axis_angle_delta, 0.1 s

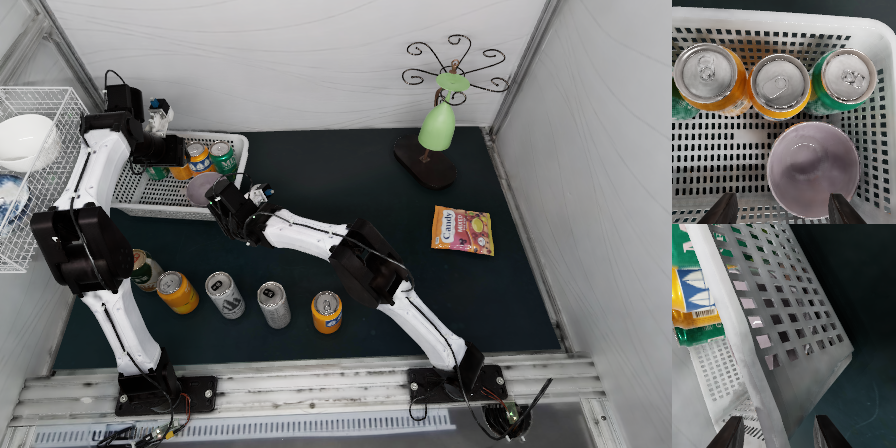R 414 223 96, 63 53 -57, -44 -37 -82, 38. L 506 321 184, 50 -14 -86, -12 -99 9, 52. Camera -151 -40 892, 54 -2 -84, -4 -100 0

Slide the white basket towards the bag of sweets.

right position: -0.1 0.0 0.0; gripper: 0.0
left position: -0.1 -0.2 -0.2; rotation: -0.99 0.11 -0.02 0.5; gripper: 8.3
